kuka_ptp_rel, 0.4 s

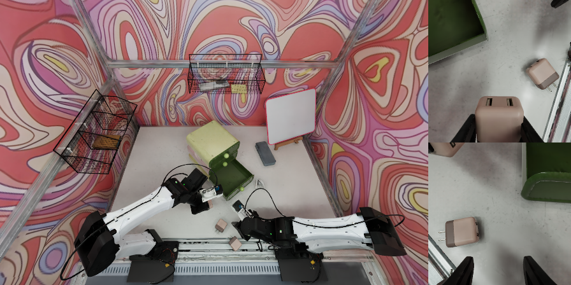R joints 81 61 26 -18 25 30, 105 -54 73, 49 48 -73, 69 -73 -2, 49. L joints -45 70 48 -46 13 27, 162 87 107, 10 -41 -91, -96 -27 1, 41. Camera -129 53 883, 64 0 -77, -1 -100 0

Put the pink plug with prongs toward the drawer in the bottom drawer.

R: PTP_REL {A1 3.09, A2 5.35, A3 7.52, A4 -10.24, A5 -3.71, A6 5.47}
R: GRIP(49.7)
L: PTP_REL {A1 -0.78, A2 12.75, A3 11.43, A4 -0.81, A5 -4.65, A6 -6.29}
L: GRIP(28.3)
